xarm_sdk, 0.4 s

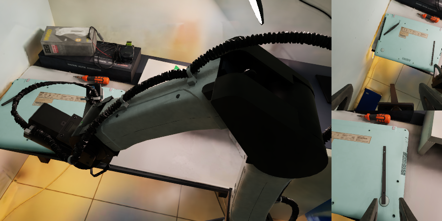R 272 40 72, 72 -7 -69, -9 -100 1, 30. L 276 283 301, 45 2 -89, 2 -100 -2, 94. Camera -82 1 553, 62 -21 -75, -21 -97 10
right.set_servo_cartesian([271.6, 40.0, 72.2, 179.4, -46.8, -4.8])
right.set_gripper_position(269)
left.set_servo_cartesian([276.3, 283.3, 301.5, -178.9, -27.0, 0.7])
left.set_gripper_position(850)

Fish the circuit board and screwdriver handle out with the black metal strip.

right.set_servo_cartesian([274.5, 51.8, 50.1, 181.1, -46.8, -6.0])
right.set_gripper_position(169)
